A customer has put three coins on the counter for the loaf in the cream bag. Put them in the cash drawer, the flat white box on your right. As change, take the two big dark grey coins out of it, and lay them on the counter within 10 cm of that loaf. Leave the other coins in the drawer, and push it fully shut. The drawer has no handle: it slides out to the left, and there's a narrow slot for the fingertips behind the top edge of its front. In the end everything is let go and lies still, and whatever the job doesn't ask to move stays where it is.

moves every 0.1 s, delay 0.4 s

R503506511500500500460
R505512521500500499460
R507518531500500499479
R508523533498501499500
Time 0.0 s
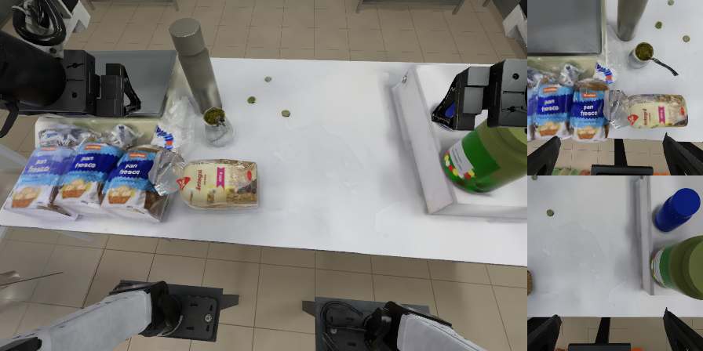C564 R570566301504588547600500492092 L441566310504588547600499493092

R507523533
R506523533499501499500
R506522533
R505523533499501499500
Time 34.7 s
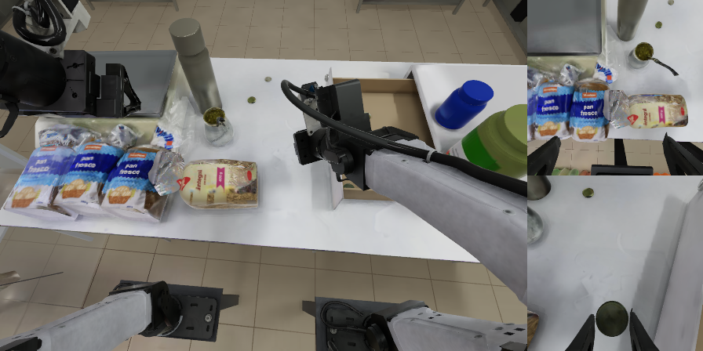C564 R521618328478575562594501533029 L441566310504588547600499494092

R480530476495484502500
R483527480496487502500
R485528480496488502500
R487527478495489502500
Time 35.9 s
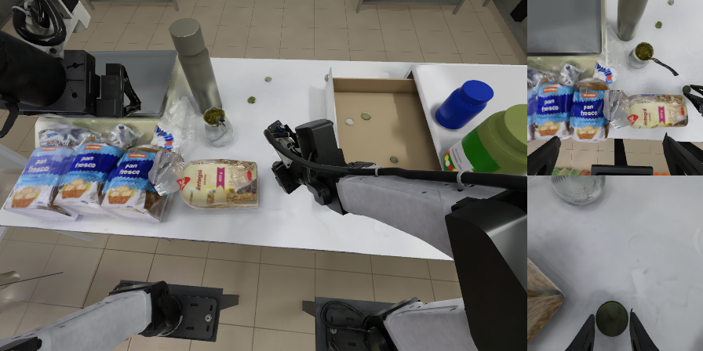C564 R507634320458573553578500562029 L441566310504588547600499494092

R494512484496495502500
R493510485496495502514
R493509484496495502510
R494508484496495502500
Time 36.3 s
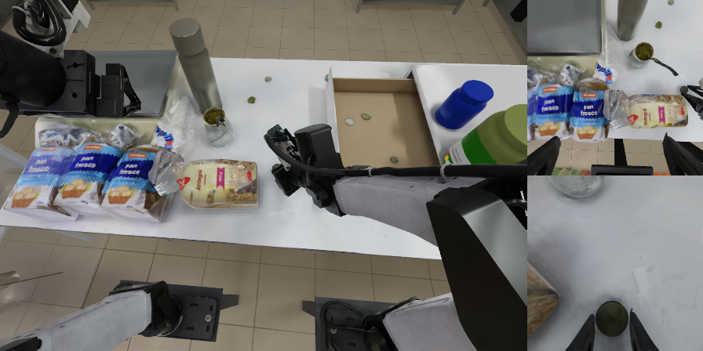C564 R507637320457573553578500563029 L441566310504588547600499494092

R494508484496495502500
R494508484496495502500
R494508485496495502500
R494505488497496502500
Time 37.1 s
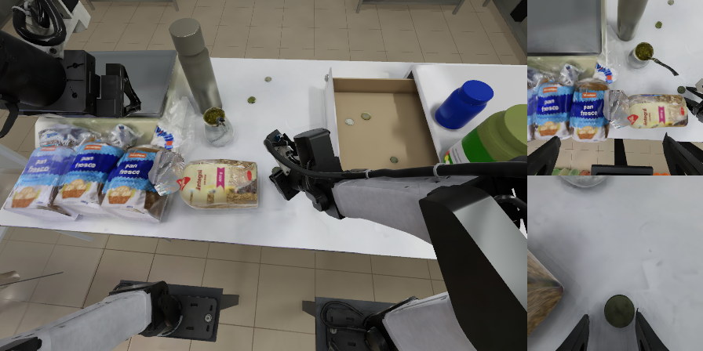C564 R506639318455574550576502565039 L441566310504588547600499494092

hold
hold
hold
R501487501
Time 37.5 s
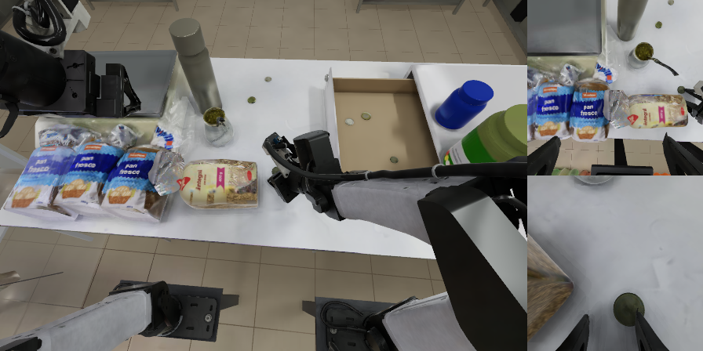C564 R505639316453574548575504566039 L441566310504588547600499494092

R500474502
R497457513501502500500
R492443529504503502500
R487440545508503503500
R487447548508504503500
R490462547506505502500
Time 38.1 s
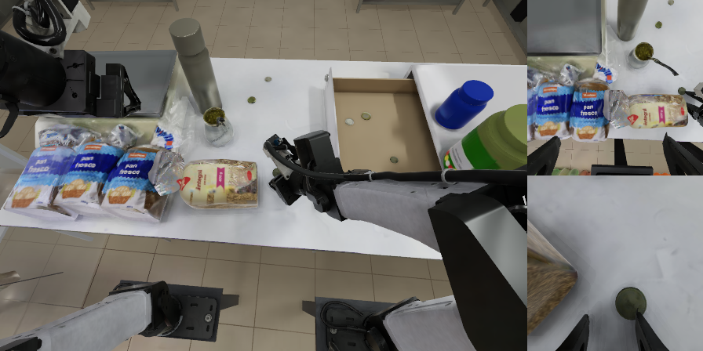C564 R506639313455578543574506566039 L441566310504588547600499494092

R492476547503506501500
R494486546500507500500
R494487548501508499500
R493487550502508500500
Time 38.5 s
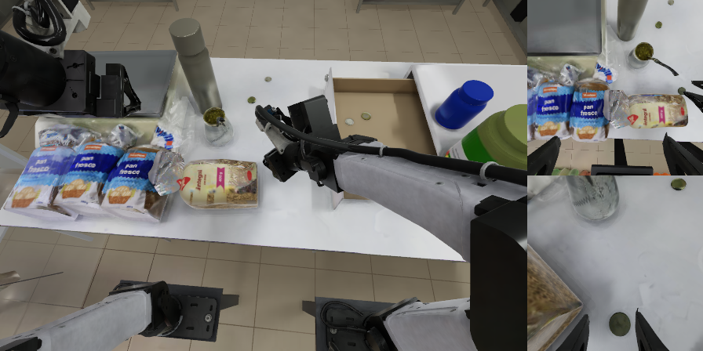C564 R501624324454575546574505567039 L441566310504588547600499494092

R494488550502508500500
R495491549501508500500
R495492549501508499500
R496493551501508499500
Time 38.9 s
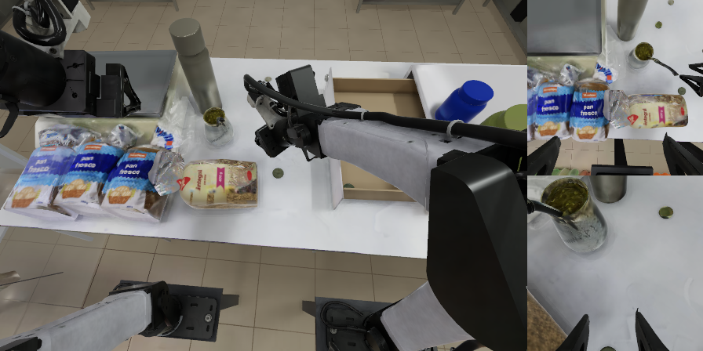C564 R497621337455576547576505565039 L441566310504588547600499494092

R497493551502508500500
R497495551502508500500
R498497550501509500500
R499499550501509500500
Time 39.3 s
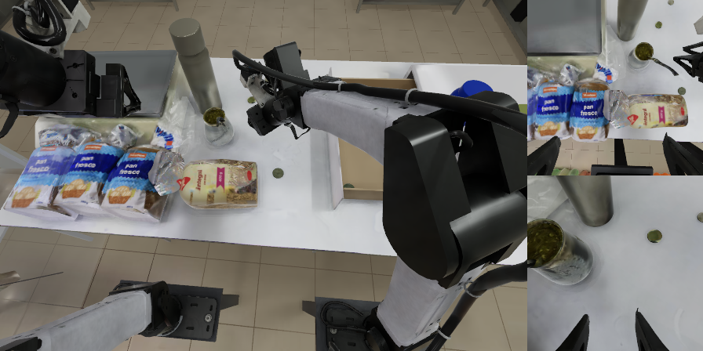C564 R493621350456576548578505562039 L441566310504588547600499494092

R500500550501509499500
R501503550502509499504
R502504549502509500500
R506503535502508500500
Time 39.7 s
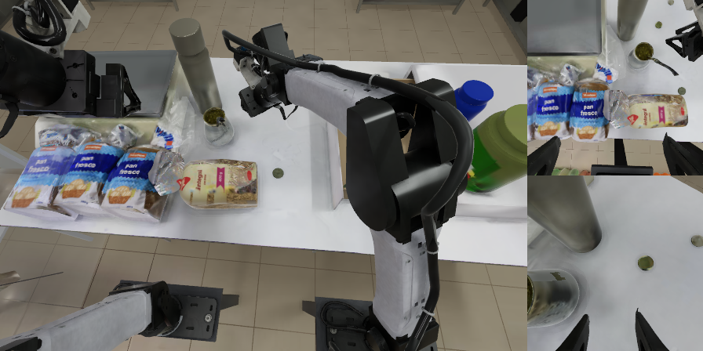C564 R488622364458576549580506560039 L441566310504588547600499494092

R508506529502508500500
R510507526501507500500
R509508527501507500500
R511510523501507499500
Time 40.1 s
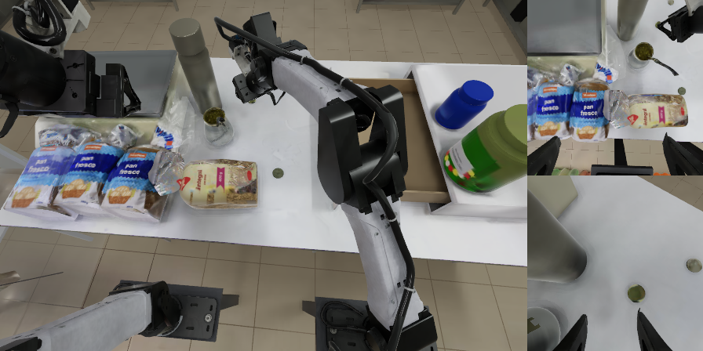C564 R484624376460577550582505557043 L441566310504588547600499494092

R512510516501507499500
R514508511501506499500
R513505510502506500500
R514509507500505499500
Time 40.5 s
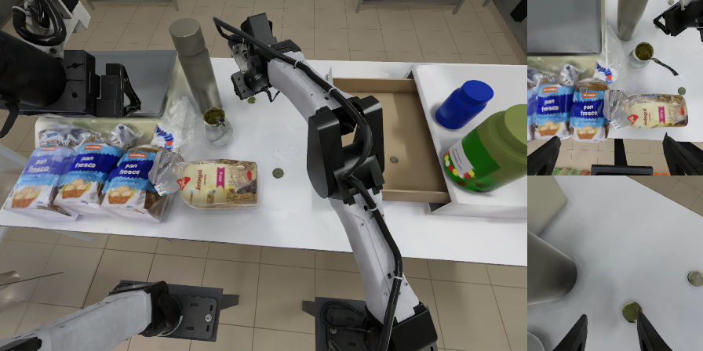C564 R483628382461576551583506556043 L441566310504588547600499494092

R515511505499505499500
R515508506500505499500
R515508505500505499500
R515503506500505499500
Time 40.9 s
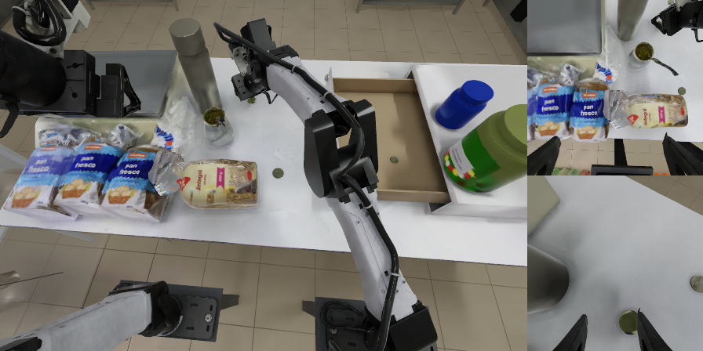C564 R483631384461576552583505555043 L441566310504588547600499494092

R514497507501505500500
R514494509502505500500
R514494508501505500500
R514492508501505500500
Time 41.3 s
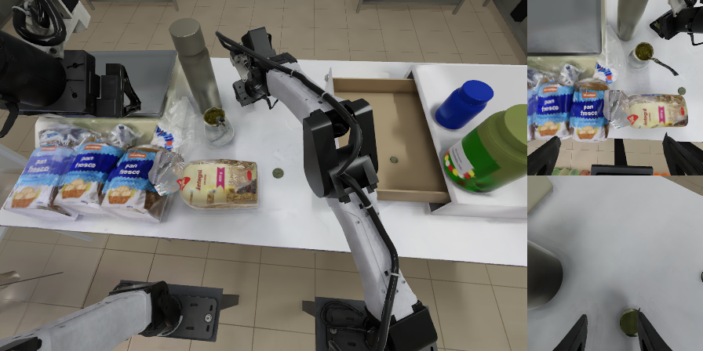C564 R483635383462577551584505555043 L441566310504588547600499494092

R514492508502505500500
R512492507502505500500
R508492505501503500500
R502490503
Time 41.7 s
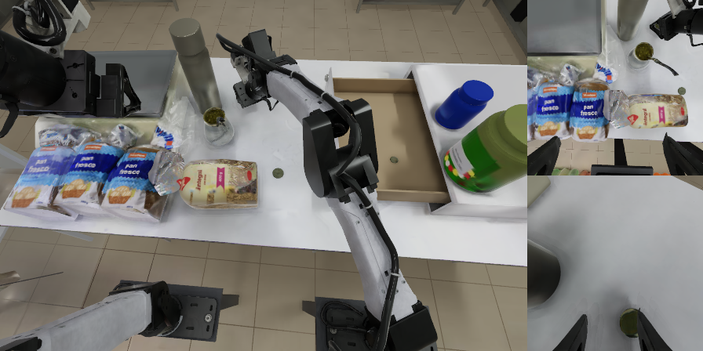C564 R483636383462577551584505554043 L441566310504588547600499494092

R498489502
R497488503
R497489503
R498491502
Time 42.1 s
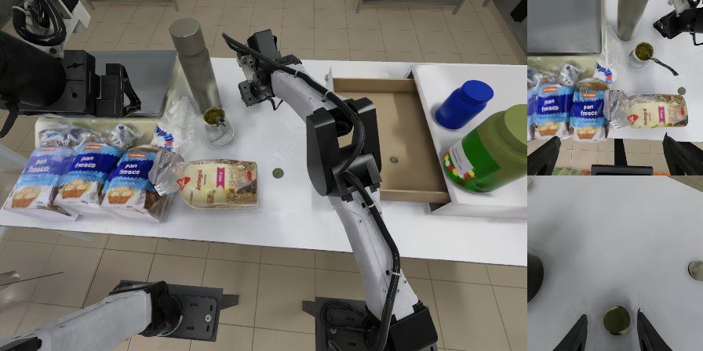C564 R487637384464577552586505551043 L441566310504588547600499494092

R498493501
R498495500
R498496500
R499498500
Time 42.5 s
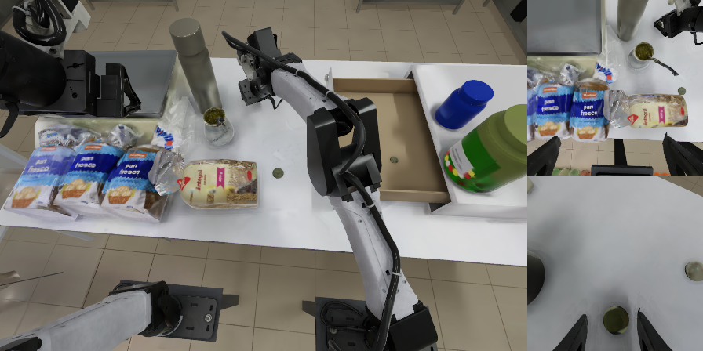C564 R487636385464577553586505551043 L441566310504588547600499494092

R499498499
R499498499
R499498499
R499498499
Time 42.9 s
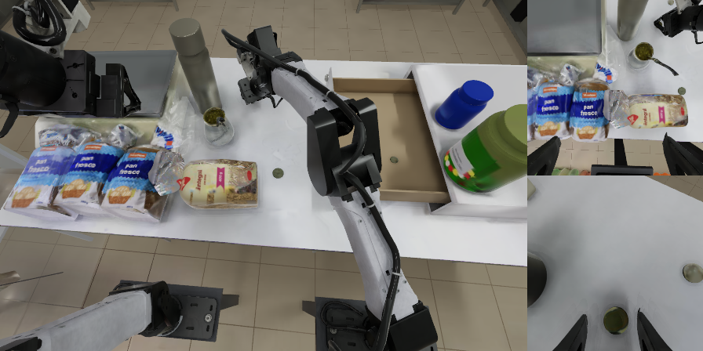C564 R487635385464577553586505551043 L441566310504588547600499494092

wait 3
R500503499
R500504499
R500504499
R504512497
R507519495
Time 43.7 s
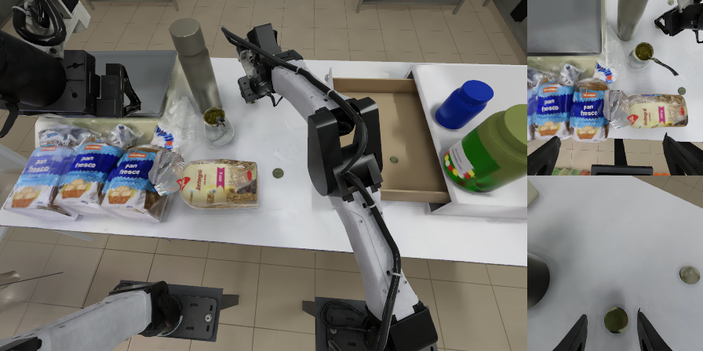C564 R487634385464576554586505551043 L441566310504588547600499494092

R506523492
R506522493
R506516496
R505511497
R506511497
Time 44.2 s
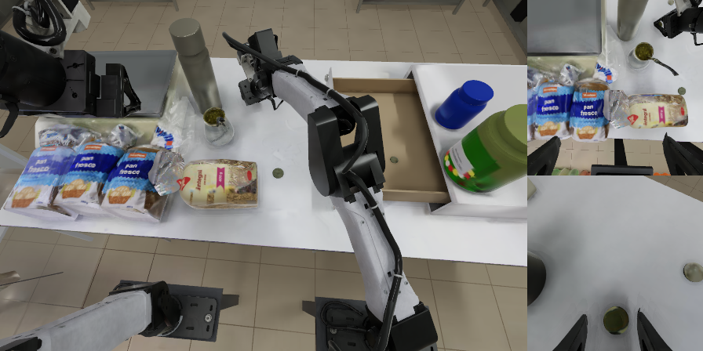C564 R487637384464576554586505551043 L441566310504588547600499494092

R506512497
R505512497
R505512497
R505512497498500498495
